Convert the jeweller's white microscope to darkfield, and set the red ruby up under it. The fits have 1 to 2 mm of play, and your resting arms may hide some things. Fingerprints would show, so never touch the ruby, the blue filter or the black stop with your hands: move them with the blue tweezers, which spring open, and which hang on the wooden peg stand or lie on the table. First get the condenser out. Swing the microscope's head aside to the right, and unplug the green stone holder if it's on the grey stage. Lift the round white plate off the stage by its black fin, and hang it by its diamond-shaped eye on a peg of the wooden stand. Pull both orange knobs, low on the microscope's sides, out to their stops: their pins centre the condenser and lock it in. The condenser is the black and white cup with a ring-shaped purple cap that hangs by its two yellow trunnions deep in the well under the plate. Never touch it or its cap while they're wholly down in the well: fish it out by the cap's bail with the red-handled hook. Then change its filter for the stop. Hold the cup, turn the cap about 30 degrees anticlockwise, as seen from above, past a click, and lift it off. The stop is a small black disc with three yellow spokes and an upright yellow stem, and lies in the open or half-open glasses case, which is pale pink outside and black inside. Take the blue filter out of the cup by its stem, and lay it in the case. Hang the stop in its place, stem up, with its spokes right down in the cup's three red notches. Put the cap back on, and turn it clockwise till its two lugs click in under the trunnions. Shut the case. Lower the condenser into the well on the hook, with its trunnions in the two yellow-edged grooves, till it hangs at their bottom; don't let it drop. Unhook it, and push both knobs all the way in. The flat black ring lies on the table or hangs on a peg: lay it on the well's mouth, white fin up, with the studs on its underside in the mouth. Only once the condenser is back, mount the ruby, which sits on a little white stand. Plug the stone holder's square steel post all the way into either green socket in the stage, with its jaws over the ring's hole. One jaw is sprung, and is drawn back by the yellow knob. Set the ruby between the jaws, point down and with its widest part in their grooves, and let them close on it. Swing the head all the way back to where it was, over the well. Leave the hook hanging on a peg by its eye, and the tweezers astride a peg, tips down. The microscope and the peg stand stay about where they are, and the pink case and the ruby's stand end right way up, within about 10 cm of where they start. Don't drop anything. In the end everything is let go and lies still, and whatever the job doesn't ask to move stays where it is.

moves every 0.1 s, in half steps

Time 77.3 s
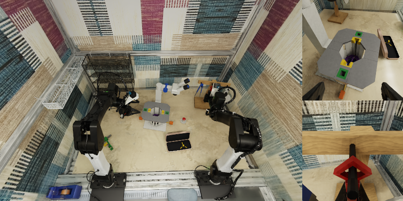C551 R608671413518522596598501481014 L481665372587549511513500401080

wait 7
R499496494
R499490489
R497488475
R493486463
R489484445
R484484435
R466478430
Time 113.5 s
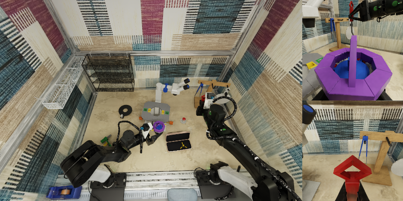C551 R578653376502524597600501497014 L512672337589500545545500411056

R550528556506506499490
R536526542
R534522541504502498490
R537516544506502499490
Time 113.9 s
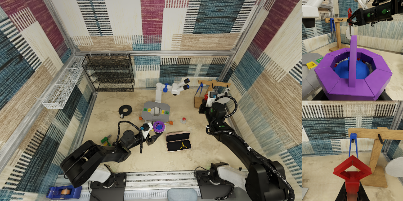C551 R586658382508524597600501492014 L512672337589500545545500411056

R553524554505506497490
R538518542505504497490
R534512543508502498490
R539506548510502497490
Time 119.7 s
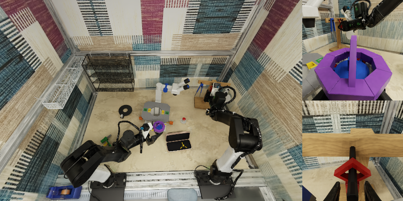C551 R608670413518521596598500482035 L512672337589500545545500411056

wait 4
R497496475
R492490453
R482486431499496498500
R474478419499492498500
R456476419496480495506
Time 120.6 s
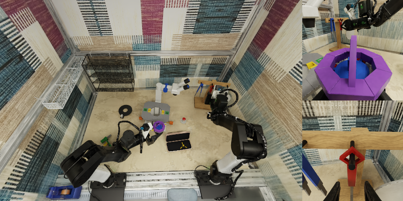C551 R606667405516520597599499483037 L512672337589500545545500411056

R442486422488470495506
R450506442487474495500
R443516443482468495506
R434526439478464495506
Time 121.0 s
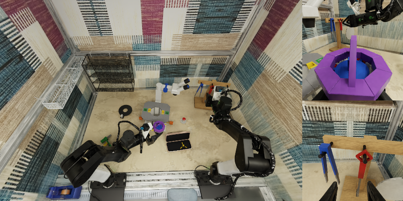C551 R600662397504520598600496496044 L512672337589500545545500411056

R437530439478466495500
R431520436479464494506
R423522433479460493506
R422530431477462494500
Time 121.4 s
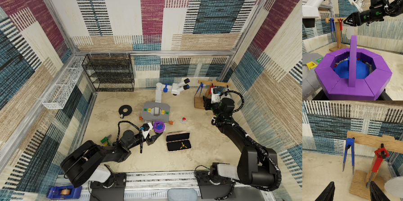C551 R591659390489524596599493513051 L512672337589500545545500411056

R418530429477462494506
R418534427477462494506
R413538422475462494500
R414536420475462494506
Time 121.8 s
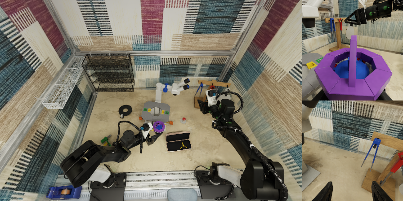C551 R579657381473529592595490531057 L512672337589500545545500411056

R414536420475464494505
R416536419474464493500
R441536438479474494500
R443530439479474494506
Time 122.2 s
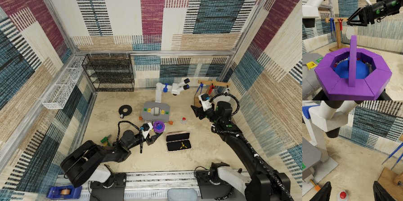C551 R568658372460535584588490546062 L512672337589500545545500411056

R438522437481472494506
R425514428481466494500
R442504441487474495500
R445500442487474495506
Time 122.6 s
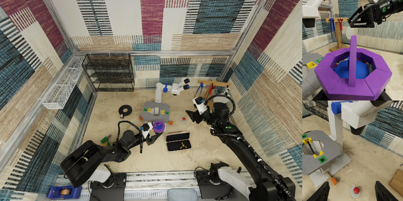C551 R558658365450541576580490559067 L512672337589500545545500411056

R441504438486474494506
R427504429483468493500
R449506440486476494500
R453506440486476494505
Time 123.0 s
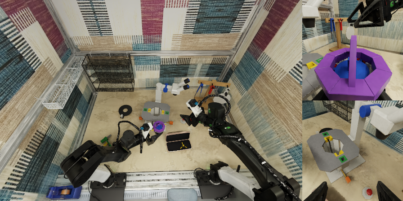C551 R548657358441545567571491570072 L512672337589500545545500411056

R449508436486474494505
R433504426485468492500
R451504440488476495500
R454504442488478493506
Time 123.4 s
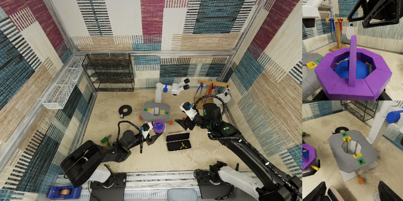C551 R539655350432548556560492580076 L512672337589500545545500411056

R451510441485476492506
R442508435484474490500
R457510448487480491500
R467516456486484489506
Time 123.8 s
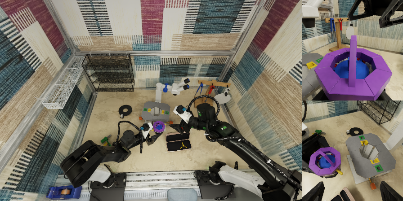C551 R529653342426551544548493588082 L512672337589500545545500411056

R476516460486488489506
R474514461487488491500
R478514464489488492500
R486516471489492492500
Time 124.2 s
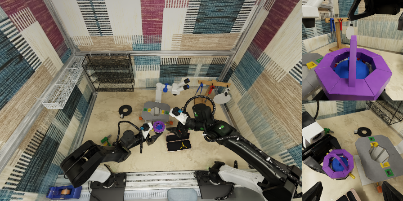C551 R524653338424553537541494591086 L512672337589500545545500411056

R490516474489494492500
R490514476489494492500
R490512476490494494500
R491512478492494493500
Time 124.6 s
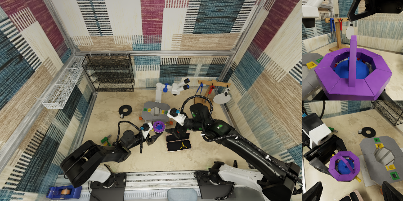C551 R522653336423554534537495593086 L512672337589500545545500411056

R492514475492494493500
R497514479492496493500
R501514484492498493500
R505514487493500495500
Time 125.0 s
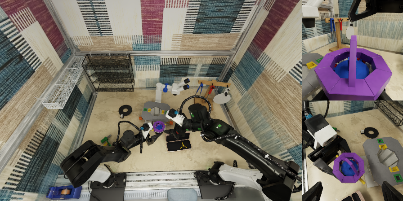C551 R520653334423555532535496593086 L512672337589500545545500411056

R505514487493500495500
R505514487493500495500
R505514487493500495500
R505512488493500495500
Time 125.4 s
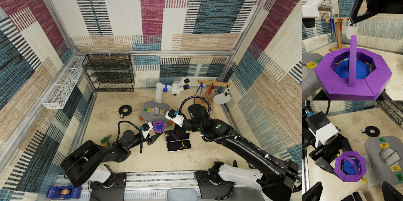C551 R520654333423557530535497594086 L512672337589500545545500411056

R505508493
R503504496
hold
hold
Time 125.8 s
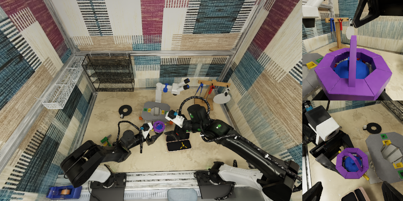C551 R521655333424559529535498594086 L512672337589500545545500411056

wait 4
R487508506
R474518510
R462526514
R460528519
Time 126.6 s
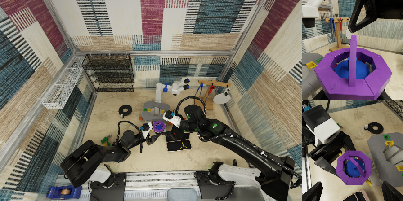C551 R517657333425559528534499594086 L512672337589500545545500411056

R470522517
R477522516504504503495
R480524514504504503495
R481528511
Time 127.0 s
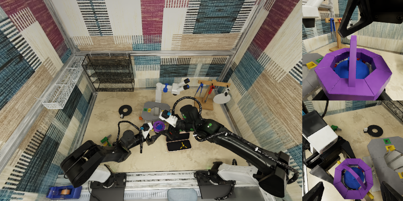C551 R513658335424558530535498594082 L512672337589500545545500411056

R483532511
R485530510
R486526509
R486526509
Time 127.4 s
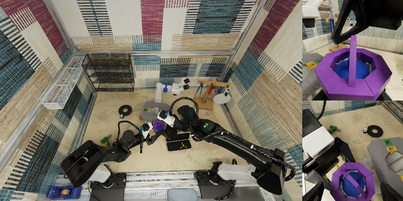C551 R511660336424558530535497593082 L512672337589500545545500411056

R486528507
R489526505
R494524505
R499520503
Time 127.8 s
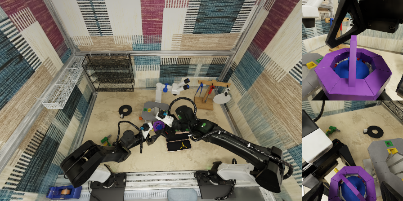C551 R509661337424557531535497593082 L512672337589500545545500411056

R499520503499500498494
R500522500499500498494
R500522500
R500518500
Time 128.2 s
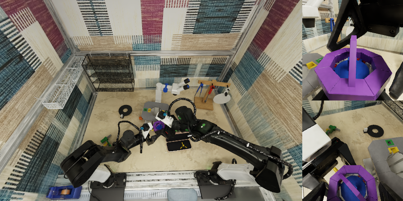C551 R510663337424558530536498593076 L512672337589500545545500411056

R501510502
hold
R500500500500500500495
R500500500500500500495
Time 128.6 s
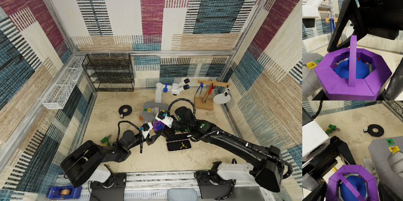C551 R509663337424558530536497593073 L512672337589500545545500411056

hold
hold
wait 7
R500502500500500500493
R500502500500500500493
